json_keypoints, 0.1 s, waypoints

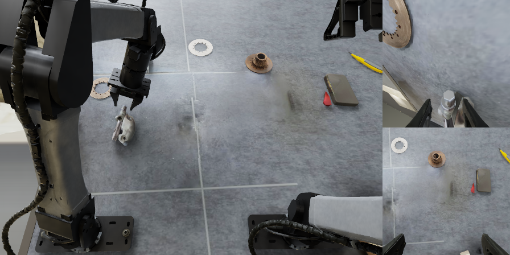R 276 -281 311, 47 -1 -88, -3 -100 0, 93. L 328 186 41, -18 39 -90, -9 -92 -38, 40. Camera -43 9 554, 50 -2 -87, -1 -100 1
{"right": {"points": [220.4, -279.1, 417.5, 277.9, -224.1, 311.3, 274.9, -337.3, 311.4]}, "left": {"points": [349.4, 139.1, 149.7, 325.6, 158.6, 29.8, 330.8, 214.0, 52.9]}}

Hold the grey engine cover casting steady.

{"left": {"points": [349.5, 143.3, 140.1, 327.3, 161.0, 19.7, 332.8, 216.7, 41.9]}}
